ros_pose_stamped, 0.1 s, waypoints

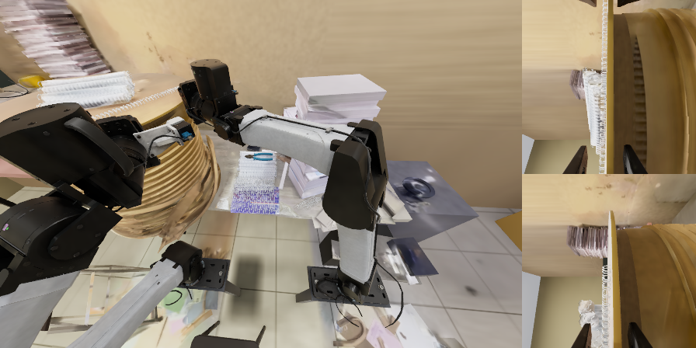R 379 258 405, 65 76 2, 0 2 -100, 30. L 201 297 407, 87 49 0, 0 1 -100, 30. Camera -66 -4 566, 66 8 -74, 7 -100 -3
right_pose: {position: {x: 0.3792, y: 0.2576, z: 0.4053}, orientation: {x: -0.656, y: 0.248, z: -0.244, w: 0.670}}
right_gripper: {position: 0.0299}
left_pose: {position: {x: 0.2008, y: 0.2971, z: 0.4073}, orientation: {x: -0.609, y: 0.360, z: -0.354, w: 0.612}}
left_gripper: {position: 0.0302}

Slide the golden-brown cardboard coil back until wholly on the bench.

right_pose: {position: {x: 0.3778, y: 0.2587, z: 0.4024}, orientation: {x: -0.660, y: 0.249, z: -0.246, w: 0.664}}
right_gripper: {position: 0.0118}
left_pose: {position: {x: 0.2034, y: 0.2983, z: 0.4056}, orientation: {x: -0.612, y: 0.356, z: -0.350, w: 0.614}}
left_gripper: {position: 0.0119}
